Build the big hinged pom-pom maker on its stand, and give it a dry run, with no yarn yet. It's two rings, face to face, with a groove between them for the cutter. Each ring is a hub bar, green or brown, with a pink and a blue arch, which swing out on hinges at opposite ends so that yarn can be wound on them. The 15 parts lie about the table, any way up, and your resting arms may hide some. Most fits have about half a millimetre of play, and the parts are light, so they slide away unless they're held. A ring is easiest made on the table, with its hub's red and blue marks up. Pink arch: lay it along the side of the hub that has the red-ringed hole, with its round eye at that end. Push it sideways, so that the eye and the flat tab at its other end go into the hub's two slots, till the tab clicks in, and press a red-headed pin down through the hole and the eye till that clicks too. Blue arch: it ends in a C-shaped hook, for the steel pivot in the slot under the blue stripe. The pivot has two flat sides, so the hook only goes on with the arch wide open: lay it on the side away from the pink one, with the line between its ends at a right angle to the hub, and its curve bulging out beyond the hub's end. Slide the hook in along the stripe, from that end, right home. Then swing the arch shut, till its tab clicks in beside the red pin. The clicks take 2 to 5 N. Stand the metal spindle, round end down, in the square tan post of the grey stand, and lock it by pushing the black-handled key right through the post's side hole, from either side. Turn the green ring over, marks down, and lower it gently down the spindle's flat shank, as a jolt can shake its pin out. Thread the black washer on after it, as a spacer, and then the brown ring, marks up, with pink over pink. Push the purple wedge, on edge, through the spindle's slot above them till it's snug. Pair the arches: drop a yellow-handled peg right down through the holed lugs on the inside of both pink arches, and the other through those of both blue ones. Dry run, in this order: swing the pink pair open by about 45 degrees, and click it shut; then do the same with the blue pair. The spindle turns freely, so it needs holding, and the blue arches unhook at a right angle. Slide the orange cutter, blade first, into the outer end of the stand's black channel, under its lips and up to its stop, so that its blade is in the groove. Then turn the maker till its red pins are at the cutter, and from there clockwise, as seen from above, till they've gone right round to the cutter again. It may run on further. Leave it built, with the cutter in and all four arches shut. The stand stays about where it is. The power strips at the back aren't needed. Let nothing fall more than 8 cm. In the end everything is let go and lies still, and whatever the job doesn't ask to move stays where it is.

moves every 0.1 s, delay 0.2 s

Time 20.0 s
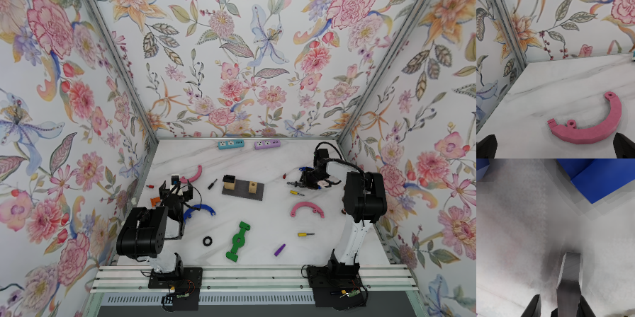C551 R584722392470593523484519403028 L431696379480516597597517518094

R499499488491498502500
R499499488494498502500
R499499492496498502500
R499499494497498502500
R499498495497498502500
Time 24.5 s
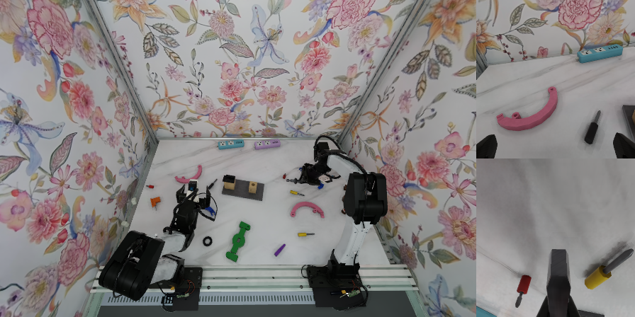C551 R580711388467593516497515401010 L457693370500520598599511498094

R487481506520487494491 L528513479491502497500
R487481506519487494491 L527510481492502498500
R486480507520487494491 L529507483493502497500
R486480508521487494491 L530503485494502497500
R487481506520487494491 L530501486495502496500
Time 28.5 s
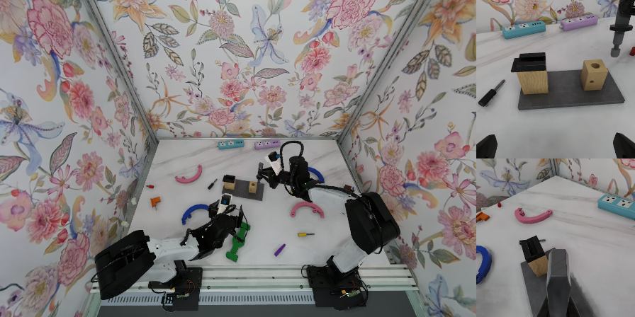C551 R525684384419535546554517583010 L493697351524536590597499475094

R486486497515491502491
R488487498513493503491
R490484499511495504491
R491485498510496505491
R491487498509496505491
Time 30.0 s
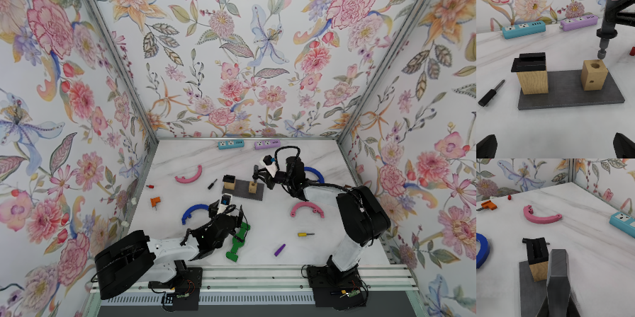C551 R521686385414531540543502590010 L493697351524536590597499475094

R494488495505498504491
R494489495505498504491
R494489495505498503491
R494489495505498503491
R494489495505498504491
R494488495505498504491
R495489496505498503491
R495489496505498503491
R495489496505498503491
R494488496505498503491
R495489496505498503491
R495489496505498503491
R494489496505498503491
R494488496505498503491
R495489496505498503491
R494488496505498503491
R494489496505498503491
R494489495505498503491
R494489495505498503491
R494489495505498503491
R494489495505498503491
R495489495505498503491
R496489496505498503491
R498489498504499503491
R498488499504499503491
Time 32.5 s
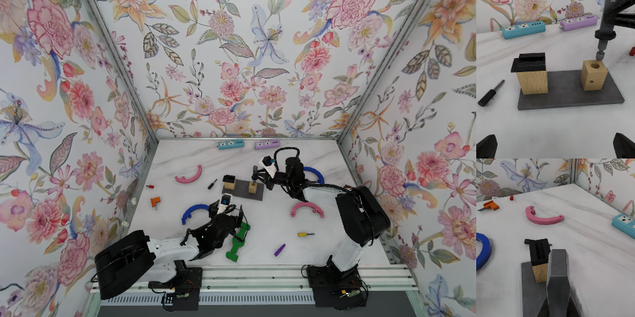C551 R520686384413530540542501591010 L493697351524536590597499475094

R498489499504499503491
R498490498503499502491
R499491498503499502491
R499491498503499502491
R499491498503499502491
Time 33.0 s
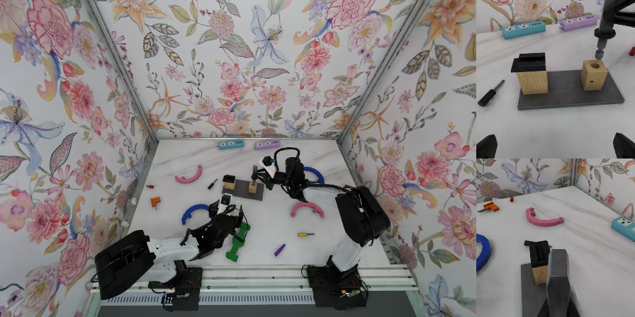C551 R520686384413529540542500591010 L494697351524536590597499475094

R498491498503499502491
R499491498503499502491
R499491498503499502491
R499491498503499502491
R499491498503499502491
R499491498503499502491
R499491498503499502491
R499491499502499502491
R499492499
R499493499
R499493500
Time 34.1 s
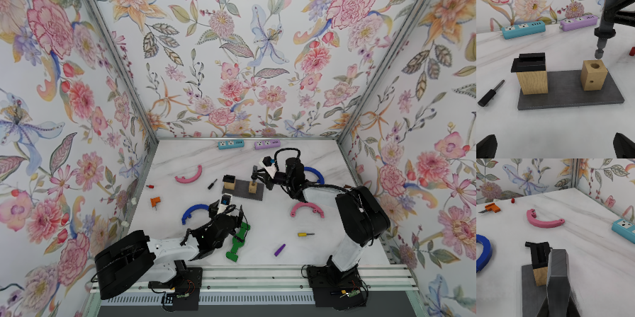C551 R520685383413528540541500591010 L494697351524536590597499475094

R500494500
R500494500
R499496499
R499500499
R499503499
R499505499
R499508499
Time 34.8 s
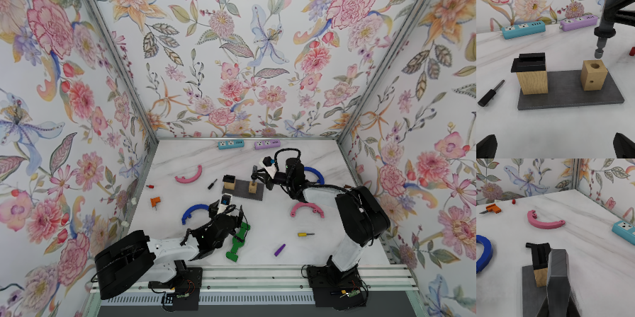C551 R520685383412527540541499591010 L494697351524536590597499475094

R499507500
R499510500
R499512500
R499513500
R499511500
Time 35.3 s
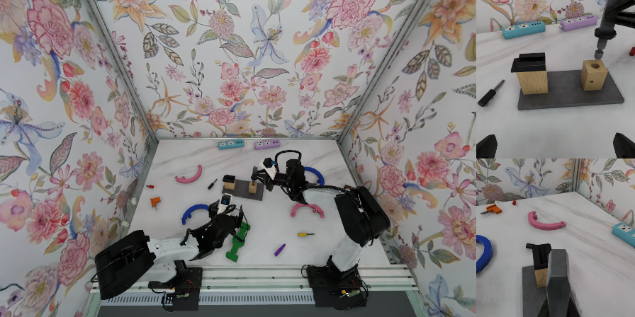C551 R520685382412525540541498591010 L494697351524536590597499475094

R499508501
R499506502
R499507501
R499507501
R499507501
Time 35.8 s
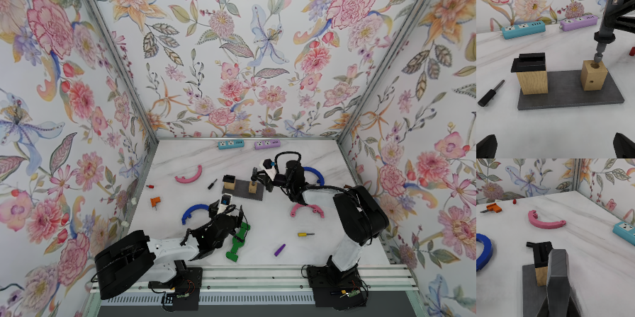C551 R519687382412525540540498591010 L494697351524536590597499475094

R500507501
R500508501
R500507501
R500507501
R500507501
R500508502
R500507502
R500507501
R500505501
R500505501
R500505501
R500505501
R500505501
R500505501
R500504501
hold
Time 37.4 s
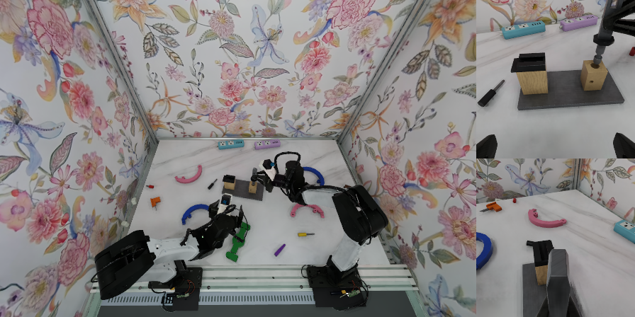C551 R519687382412526540540498591010 L494697351524536590597499475094

hold
hold
hold
R500501501
R500502501
R500502501
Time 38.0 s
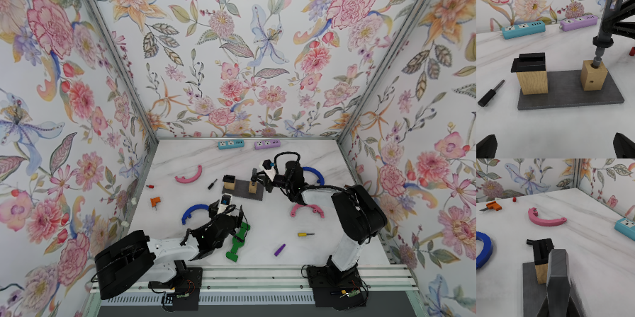C551 R519688382412526539541499591010 L494697351524536590597499475094

R500502500
R500502500
R500502500
R500502501
R500503501
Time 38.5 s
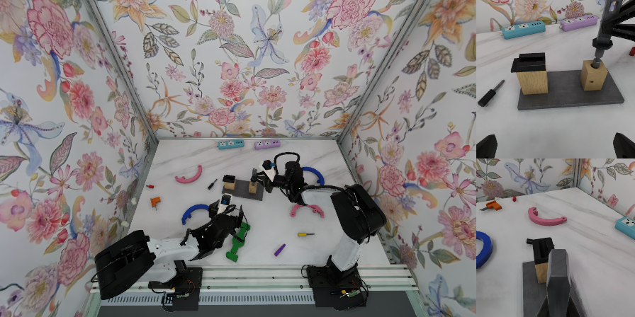C551 R519689382412526539541499591010 L494697351524536590597499475094

R500503501
R501504500
R501505500
R501505500
R500506500
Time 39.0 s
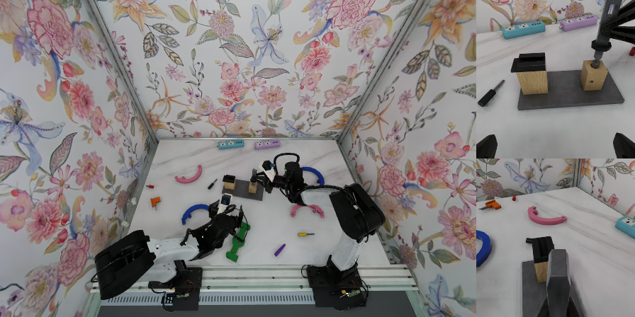C551 R519690382412526539541499591010 L494697351524536590597499475094

R500505500
R501505500
R501504500
R500504500
R500504500
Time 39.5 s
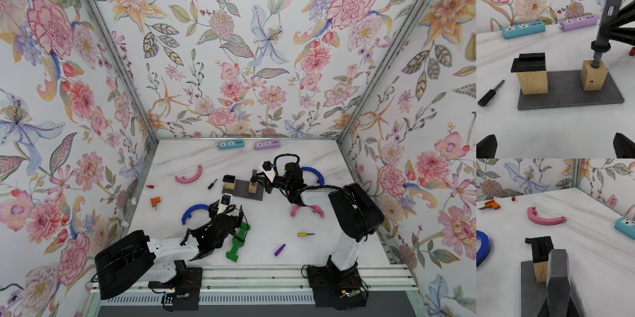C551 R519691383412525540541498591010 L494697351524536590597499475094

R500504500
R500505500
R501504500
R501504500
R500504500
R500504500
R501504500
R500504500
R500504500
R501504500
R501504500
R500504500
R500505500
R501504500
R500504500
R500504500
R501504500
R501504500
R500504500
R500504500
R500504500
R500504500
R500504500
R501504500
R500504500
R500504500
R500504500
R501504500
R500507500
R500509500
R500513500
R500517500
R499520500
R500523500498501498491
R500514499
R501506499
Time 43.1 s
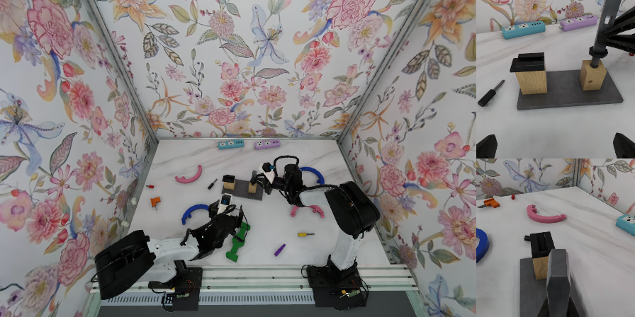C551 R519695383412526540541499591010 L494697351524536590597499475094

R501505499
R501507499
R501507499
R501506499
R501504499
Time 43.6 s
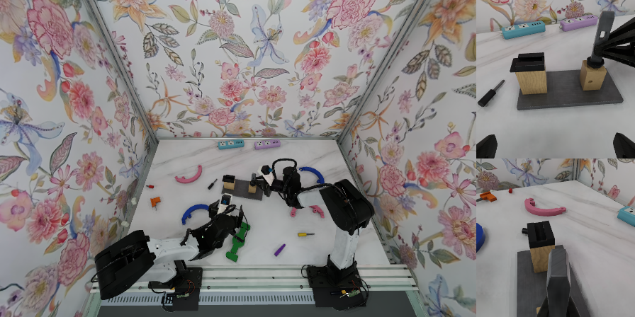C551 R519699383412526540541499591010 L494697351524536590597499475094

hold
hold
hold
R501500499500500499539
R501500499500500499539
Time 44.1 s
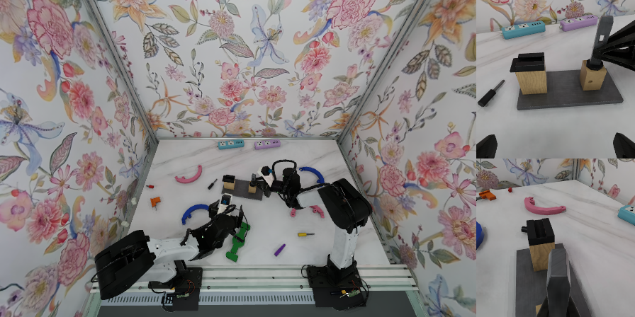C551 R519700383412526540541499591010 L494697351524536590597499475094

R501500499500500499527
hold
hold
hold
hold
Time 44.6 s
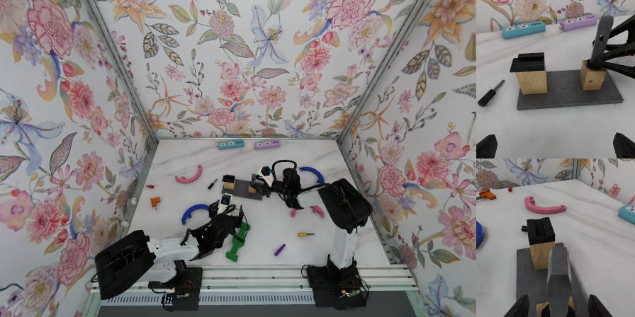C551 R519701383412526540541499591047 L494697351524536590597499475094

R500498500
R500497500
R500496501
R500496501
R500496501
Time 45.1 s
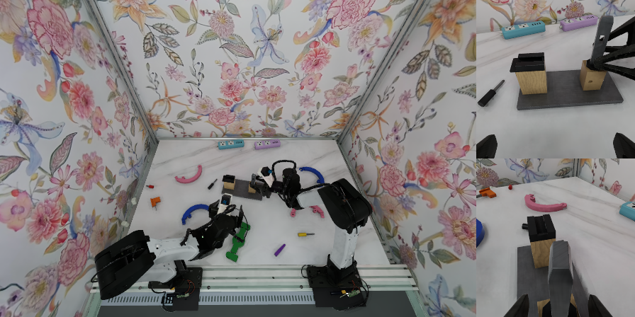C551 R519701383412527540541500591047 L494697351524536590597499475094

R500496501
R500495501
R500495501
R500496501
R500496501
R500496501
R500496501
R500496501 L494503507498502500460
R500496501 L488505514495503502460
R500496501 L480508524492506503461
R500496501 L477510528491509505482
R500496501 L480510527490512506490
R500496501 L485510526489515506500
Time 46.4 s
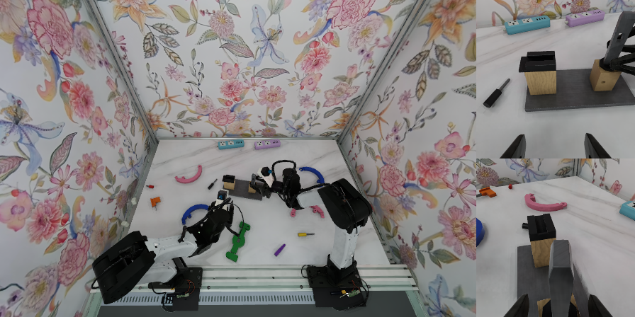C551 R519701383412527540541500591047 L490698356523540589597498475046

R500496501 L487512526488517506500
R500496501 L485516526487517507500
R500497501 L484518525486518507500
L484518524486518507500
L485516522487517506500
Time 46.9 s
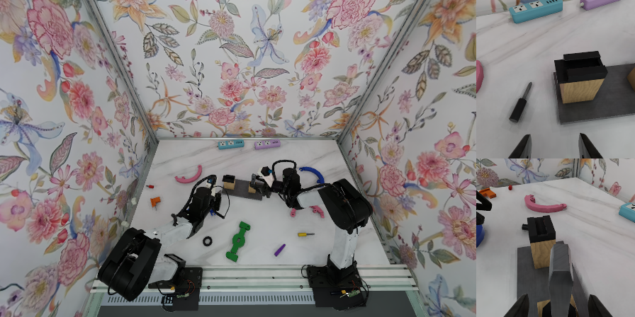C551 R519701383412527540541499591047 L476702371526553580595500469037

L492513512490515504500
L494515507491513503500
L495516506491511503500
L493515509492509503500
L492512509493508502500
